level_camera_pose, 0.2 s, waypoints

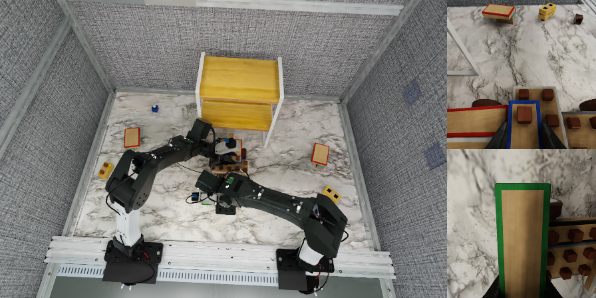R 23 879 265, -3 98 19, 4 -19 98, 31. L 56 875 434, 86 50 -6, -7 0 -100, 31. Camera 981, 2 88 48, 100 -2 0
R506720316497598519504481598031 L514719359586550494493500400031

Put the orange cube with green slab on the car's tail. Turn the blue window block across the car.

R508723316501599517504483599000 L514719358586550493493498400000
